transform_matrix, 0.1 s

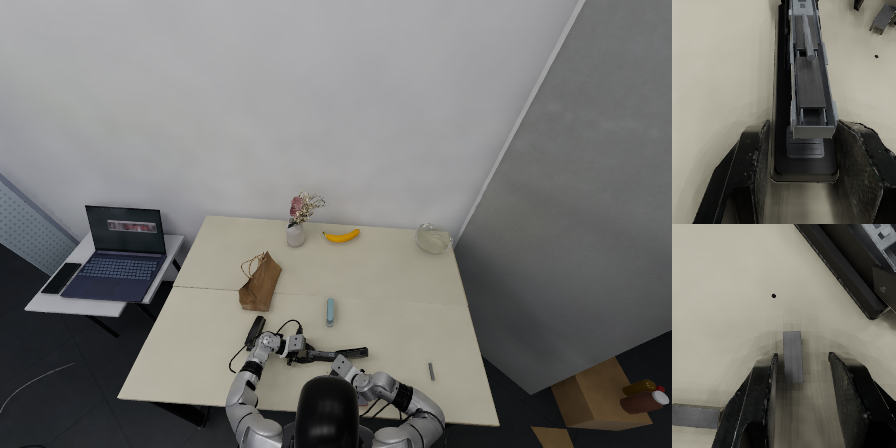R 220 -28 12, 35 48 -80, 82 -57 2, 24. L 282 73 9, -1 -86 -51, -100 1 1, 31. Camera -59 -4 1057, 68 2 -74, 5 -100 2
right matrix: 0.452 0.819 0.354 0.220 0.664 -0.573 0.479 -0.028 0.596 0.019 -0.803 0.012; gripper: 0.024
left matrix: 0.005 -1.000 -0.009 0.282 -0.513 0.005 -0.859 0.073 0.859 0.009 -0.513 0.009; gripper: 0.031

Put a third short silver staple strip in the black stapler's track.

right matrix: 0.454 0.823 0.341 0.216 0.665 -0.568 0.485 -0.027 0.593 0.007 -0.805 0.012
left matrix: 0.005 -1.000 -0.008 0.282 -0.512 0.004 -0.859 0.073 0.859 0.008 -0.512 0.009; gripper: 0.000
